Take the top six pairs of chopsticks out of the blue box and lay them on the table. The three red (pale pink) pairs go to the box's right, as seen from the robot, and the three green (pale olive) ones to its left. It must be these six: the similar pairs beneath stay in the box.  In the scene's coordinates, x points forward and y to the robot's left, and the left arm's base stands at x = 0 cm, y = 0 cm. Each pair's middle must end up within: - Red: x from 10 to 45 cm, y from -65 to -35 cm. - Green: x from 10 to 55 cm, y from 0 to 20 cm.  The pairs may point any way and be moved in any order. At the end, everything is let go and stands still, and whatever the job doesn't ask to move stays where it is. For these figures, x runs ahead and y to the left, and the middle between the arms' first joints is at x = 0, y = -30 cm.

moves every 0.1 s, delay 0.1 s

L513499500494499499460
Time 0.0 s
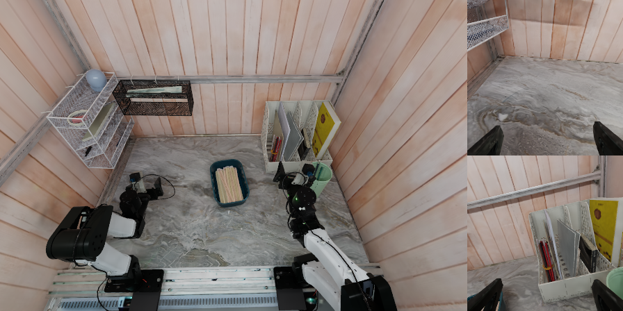C551 R555658367507495600597522494092 L404694374496521598599492506091

L526498500489498498460
L537494502484497497460
L537492503482495497467
L532502500476492497476
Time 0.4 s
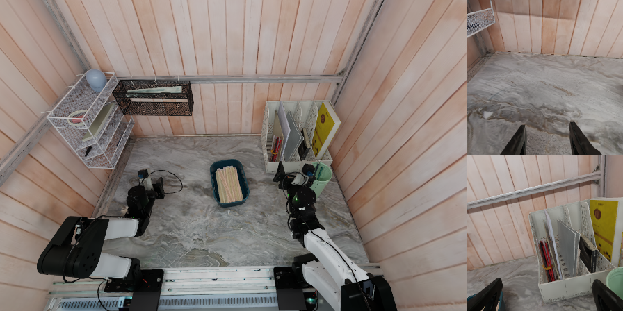C551 R555658367507495600597522494092 L414692375499528596600491503035

L530510495473490498492
L530513493471490498500
L530510492472490499500
L530511492473490499500
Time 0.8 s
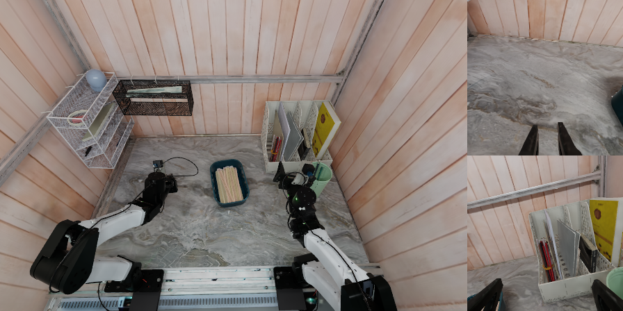C551 R555658367507495600597522494092 L429689377499548588599489507020

L530514490472490500500
L530515488472490500500
L530513488473490500500
L531511488474490500500
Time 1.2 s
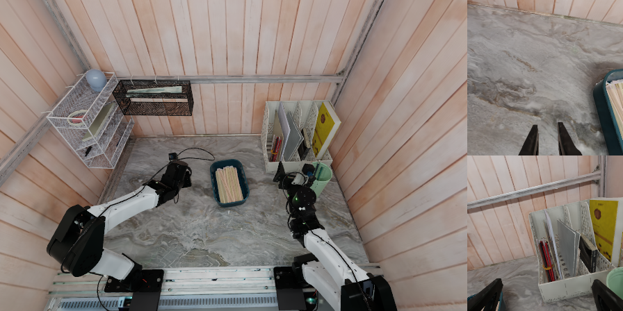C551 R555658367507495600597522494092 L443690377497567574599490514020

L531511488475491500500
L531511487475492500500
L532512486474493500500
L534513485473493499500
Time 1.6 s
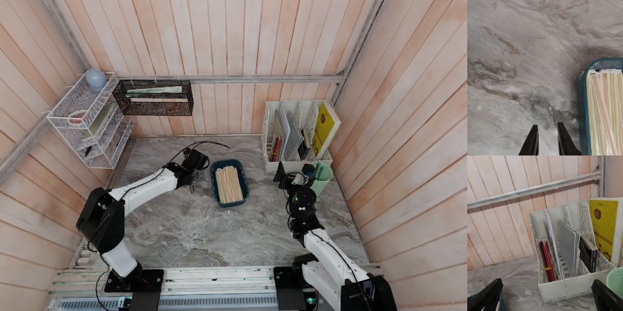C551 R555658367507495600597522494092 L457691378494581558597492521020

L536513484473494499500
L536514482472494499500
L532514481473495500500
L520512480478495501500
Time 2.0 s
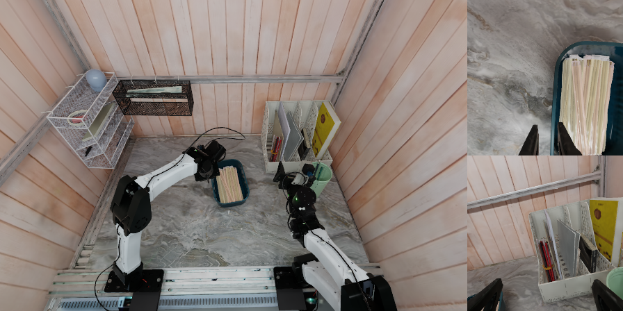C551 R555658367507495600597522494092 L471694379496592539596493526020

L514511479480496502500
L511508480481496502500
L513507484483497502500
L512508484485497502500
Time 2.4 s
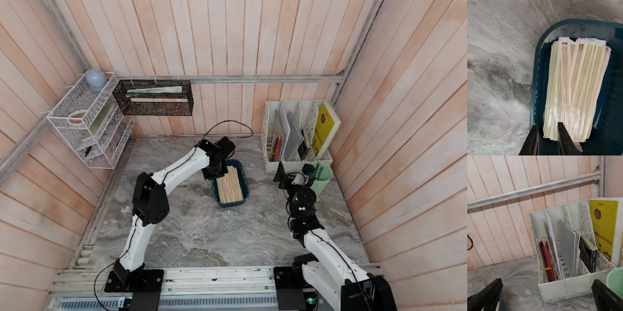C551 R555658367507495600597522494092 L479695378497597525595495530020

L505508482486498503500
L503507482489498504500
L502505485491498504500
L503505486492498503500
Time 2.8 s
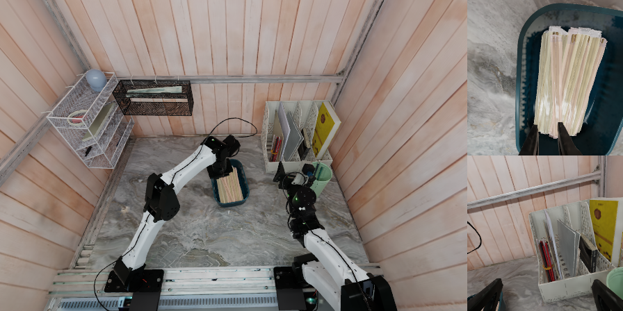C551 R555658367507495600597522494092 L484696377498598518595496531020

L504506488493499503500
L503507488493499503500
L502506489493499504500
L500506489494499504500
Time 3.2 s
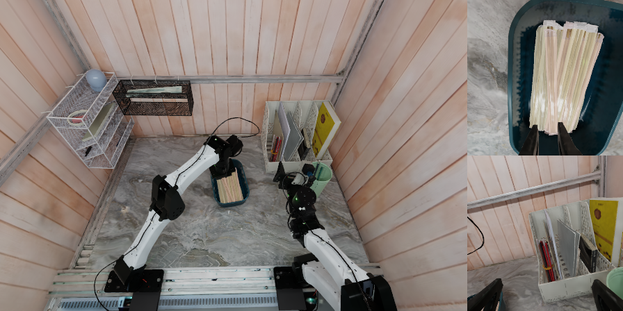C551 R555658367507495600597522494092 L487697377499599516595496532020

L496505488494499504500
L493506486494499505500
L493505488494499504500
L494505489495499504500
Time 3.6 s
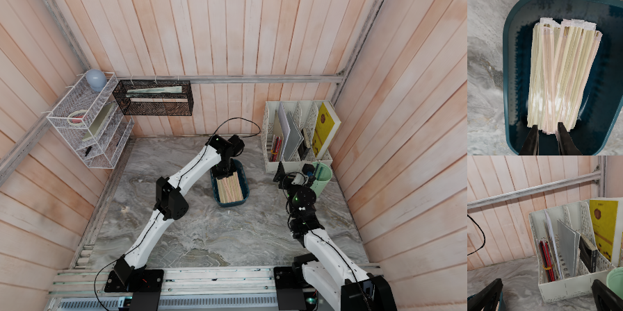C551 R555658367507495600597522494092 L487697376498599514595497532020

L496504491496499503500
L498503495498499502500
L500502497
hold
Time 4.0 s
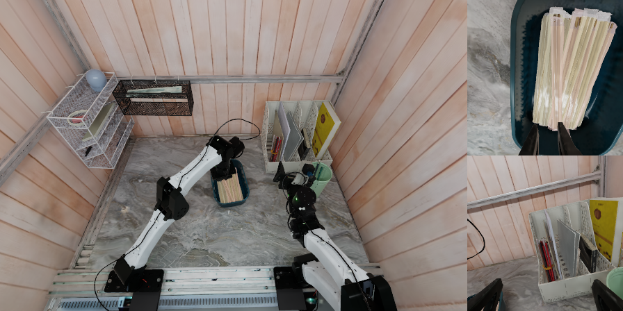C551 R555658367507495600597522494092 L486698374495599510595502533020

hold
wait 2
L502510506
L504519511
L505520511
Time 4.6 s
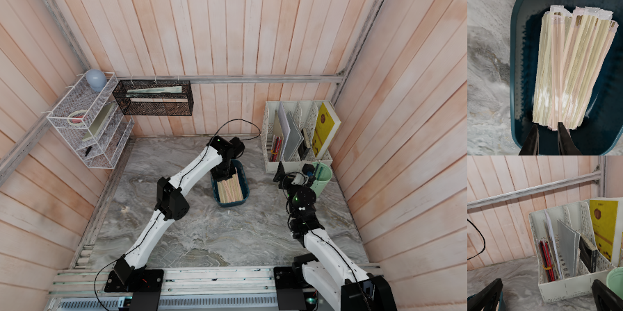C551 R555658367507495600597522494092 L486699374495599510594502533020

L505522512501499499500
L505517512
L505513512502499498500
L504513511
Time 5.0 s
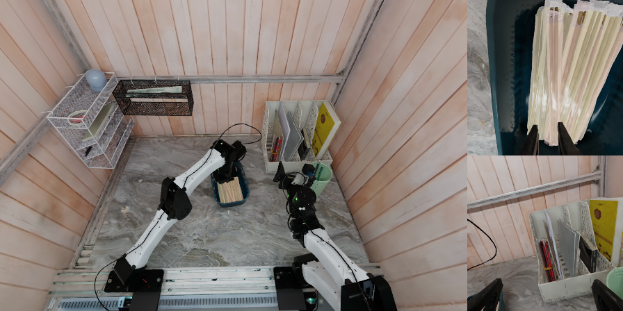C551 R555658367507495600597522494092 L488705375494599509594503533020

L503513509
L502511507
L502509507
L501511507
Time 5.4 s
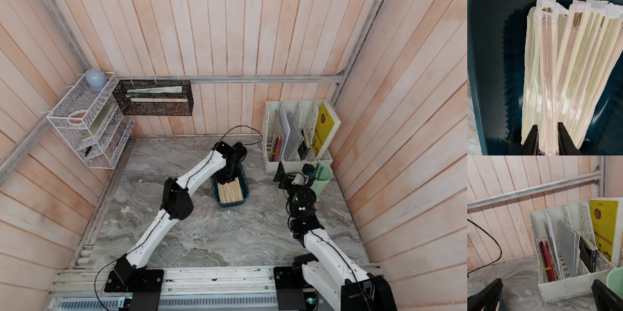C551 R555658367507495600597522494092 L489709377494599509594502533020

L501511506
L500511506
L499510505
L499506505
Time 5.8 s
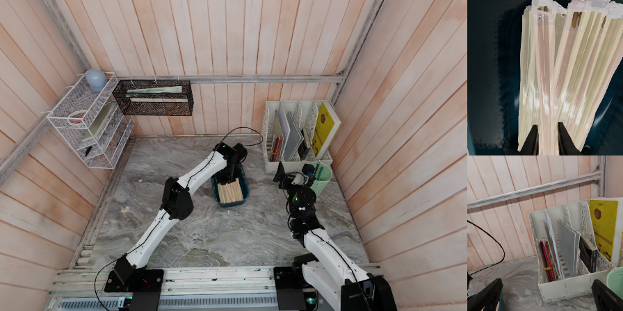C551 R555658367507495600597522494092 L490711377494599510594502533020

L499505504
L498505504
L498505504
L498504503
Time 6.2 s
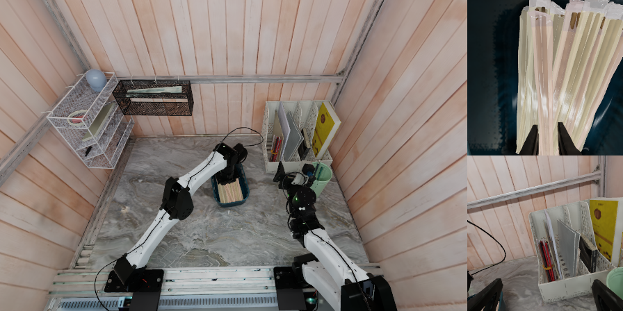C551 R555658367507495600597522494092 L490712378495599510594502533020

L498502503
L498502502
L498502501
L499501499
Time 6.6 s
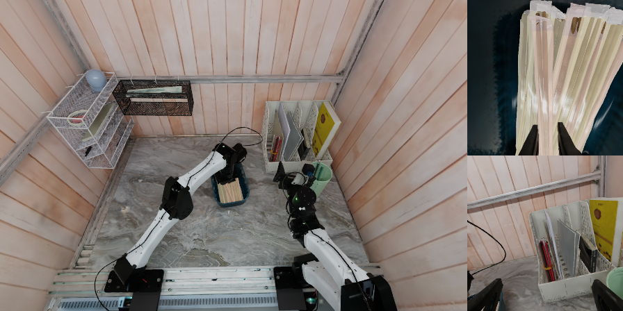C551 R555658367507495600597522494092 L490712379495599511594501534020

hold
hold
hold
hold
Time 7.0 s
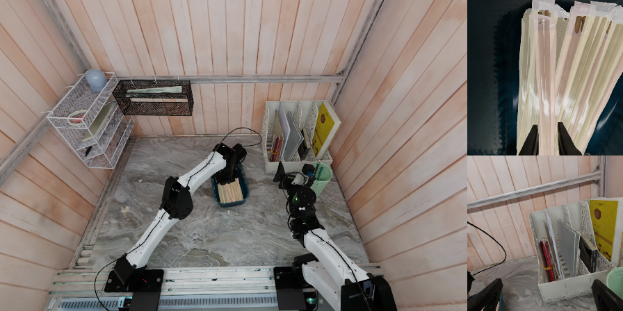C551 R555658367507495600597522494092 L489713378495599510594502534020

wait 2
L500503498
L500507496500499500500
L501506497
L504497501503499497500
L503497501503499498500
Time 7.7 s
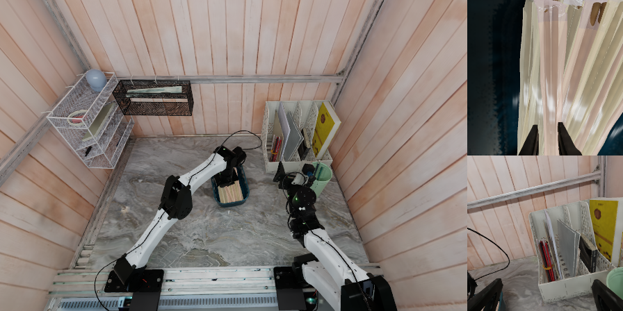C551 R555658367507495600597522494092 L488717377493599508594504534020

L503497501502499498500
L503497501
L503497501
L503497501
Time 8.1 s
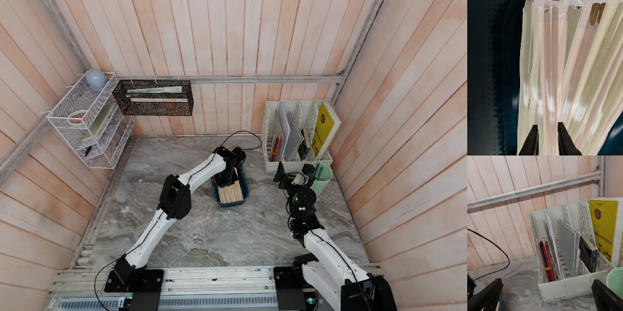C551 R555658367507495600597522494092 L488717377494599509594503534020

L503497501
L502497501
L502497501
L501497500501499499486
L501497500501500499486
L500497500501500500494
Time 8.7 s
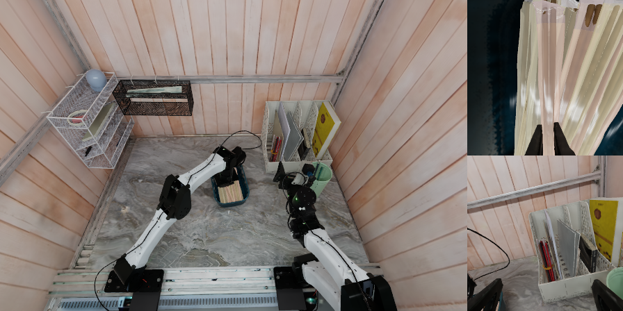C551 R555658367507495600597522494092 L489717378495599510594501535010

L499497499
L499497499
L499497499
L499492499
L499487499
L496475499
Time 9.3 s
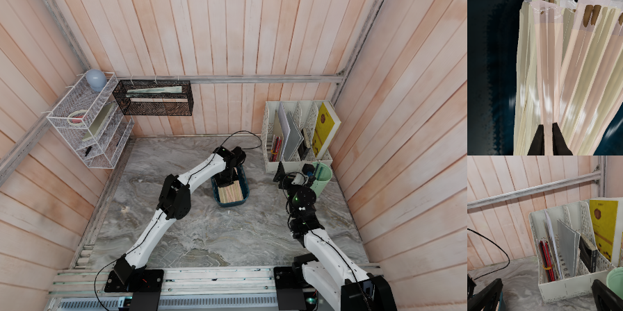C551 R555658367507495600597522494092 L489717378495599510594501535009

L495464500
L491457498
L485457496
L484480492496501505500
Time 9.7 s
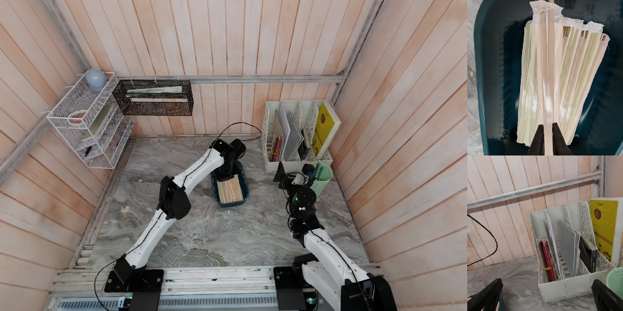C551 R555658367507495600597522494092 L490702379500599515594495535009

L484502491493501507500
L485516491491501508500
L488517494492501507500
L490512496494501506500
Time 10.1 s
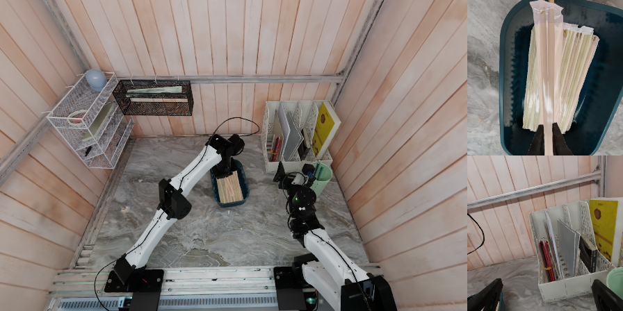C551 R555658367507495600597522494092 L488698378499599514594496535009

L493503496496500504500
L495496496498500503500
L496495495498500502500
L495497494497500503500
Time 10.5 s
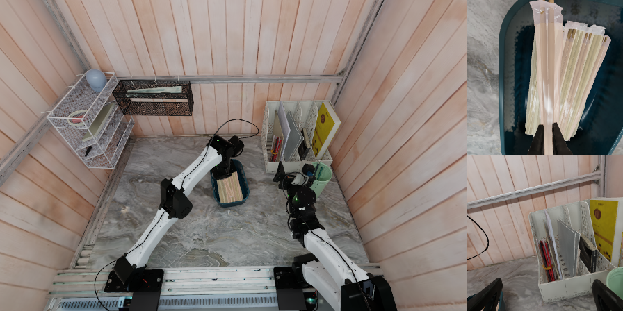C551 R555658367507495600597522494092 L487701378497599513594498535009

L495498493497500503500
L495499493497500503500
L495499493497500503500
L495499493497500503500
L495499493497500503500
L495499493497500503500
L499498485497506503500
L503497477497512503500
L508494472499518501500
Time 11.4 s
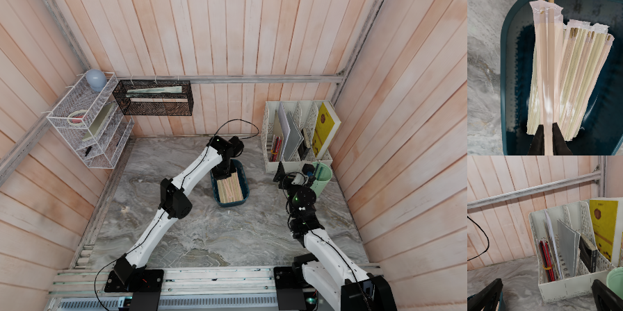C551 R555658367507495600597522494092 L485702376494599509594503533009

L522483479505523494500
L535478490511526488500
L543482501514527484500
L545489504513528483500
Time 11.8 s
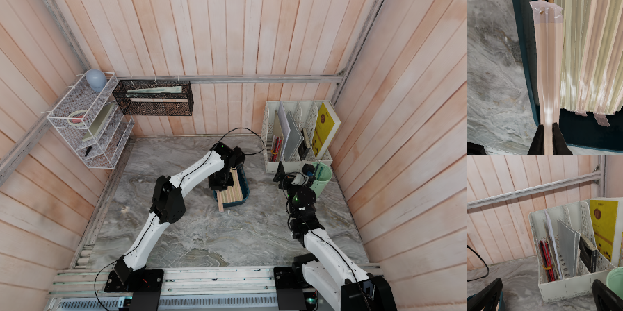C551 R555658367507495600597522494092 L482701361484599499598516511009

L546493503512528483500
L547493502512528482500
L548491500512528481500
L550489499511528480500
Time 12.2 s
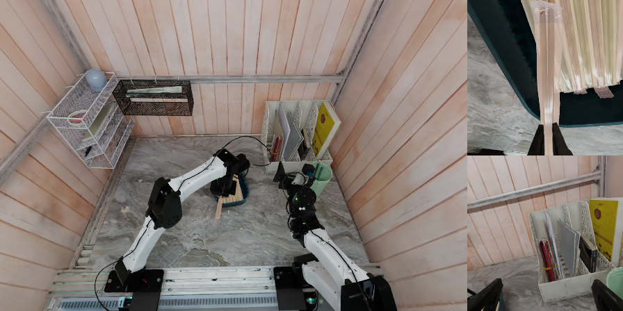C551 R555658367507495600597522494092 L485702354484599500598515484009

L551488499511528479500
L551489498510528479500
L550491495509528480500
L551491495509528480500
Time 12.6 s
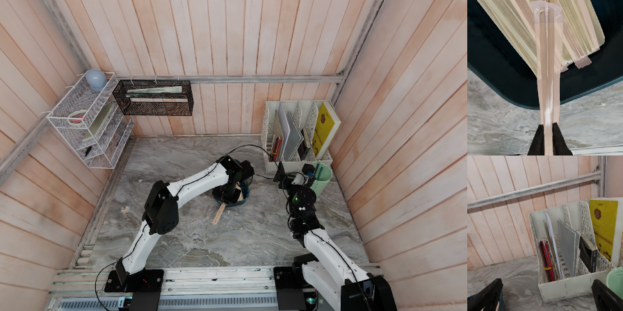C551 R555658367507495600597522494092 L489701346487599501590512459009

L551491494508528480500
L551492493508529479500
L551494493508528479500
L550500493507527479500
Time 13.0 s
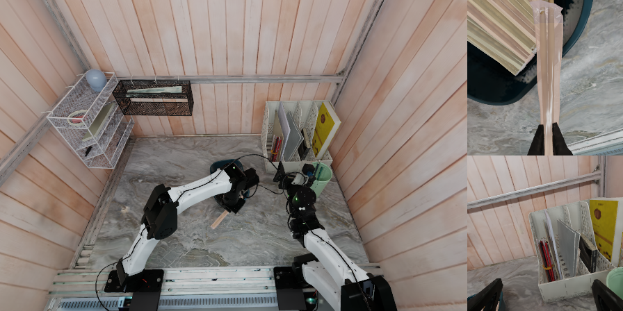C551 R555658367507495600597522494092 L493702339489599501576509435009

L551505494507525479500
L550518495506519479500
L549527496506513480500
L547523499505508480500
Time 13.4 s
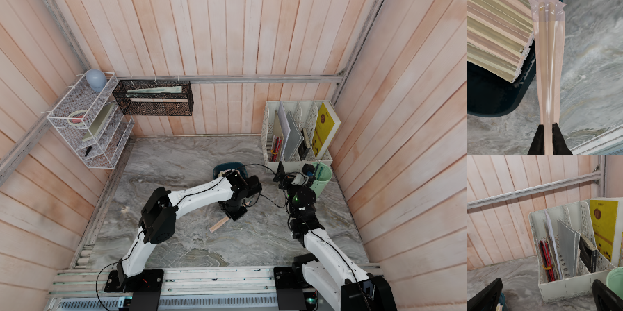C551 R555658367507495600597522494092 L495705334492600503562508422009

L545524503505505481500
L542523507505503481500
L540523512505501481500
L540521514506501481500
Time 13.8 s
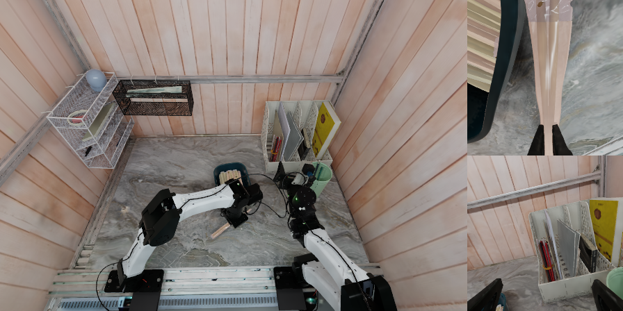C551 R555658367507495600597522494092 L497711331493600502558506419009

L541517514506501481500
L540517514506501482500
L539516514505501483500
L538517513505501483500
